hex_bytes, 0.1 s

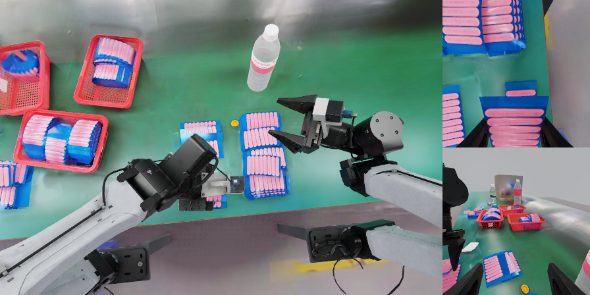R 123 505 201, -95 -3 30, 30 -3 95, 71. L -25 624 55, 41 91 -1, 0 -2 -100, 54. Camera 700, 0 97 26, 100 0 0

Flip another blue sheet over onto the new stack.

7FC7FE8008008008003E57F481A8468097687FB79A
